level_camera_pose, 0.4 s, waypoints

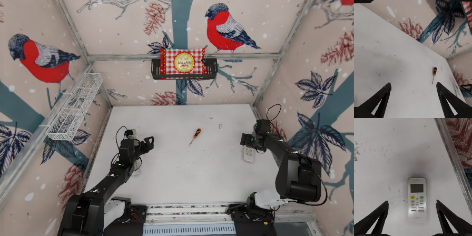R 439 799 467, 13 90 42, 94 1 -34, 90. L -174 740 451, 32 41 85, 80 -60 -1, 88. Camera 875, 0 77 64, 100 0 0
R610700367513590542594501466090 L456685363532541585580440499088

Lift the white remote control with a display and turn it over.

R611703362502600505595500469084 L470681361560534573556418492087
